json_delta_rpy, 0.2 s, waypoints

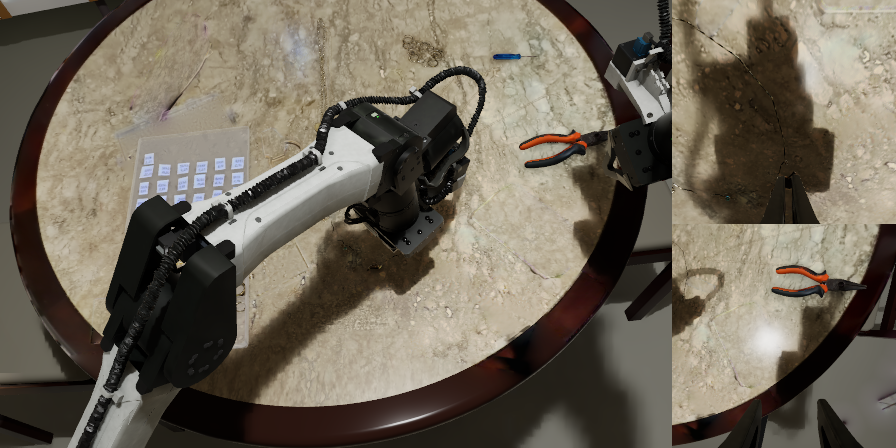R 420 -287 167, 39 14 -91, 34 -94 0, 40. L 384 -30 47, 10 -12 -99, -72 -69 1, 5. Camera 10 -17 727, 50 10 -86, 5 -99 -9

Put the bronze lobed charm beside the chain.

{"right": {"position": {"x": -0.1, "y": 0.2, "z": 0.3}, "rotation": {"roll": 0.0, "pitch": 0.0, "yaw": 0.1}}, "left": {"position": {"x": -2.5, "y": -2.3, "z": -12.0}, "rotation": {"roll": 0.8, "pitch": 0.0, "yaw": -0.1}, "grip": 0.02}}
